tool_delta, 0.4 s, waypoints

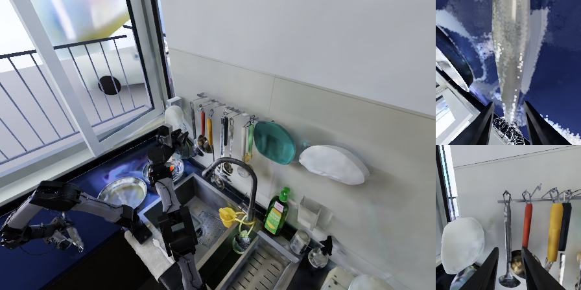R -159 505 703, 52 -29 80, 84 2 -54, 39. L -755 944 498, 20 82 54, -60 54 -59, 50. Camera 984, 0 63 77, 100 1 0

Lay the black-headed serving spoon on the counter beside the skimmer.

R490486559492499493499 L481452450482493517501
